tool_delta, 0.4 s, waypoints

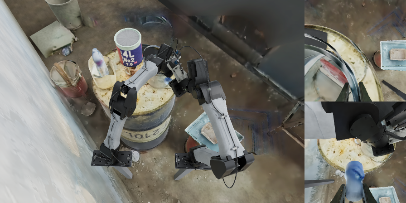R 89 673 456, -46 68 57, 78 1 62, 25. L 103 846 657, 40 81 42, 71 2 -71, 16. Camera 1861, 0 88 47, 100 0 0

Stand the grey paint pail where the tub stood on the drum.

R500500501500499501475 L500501500499500500489
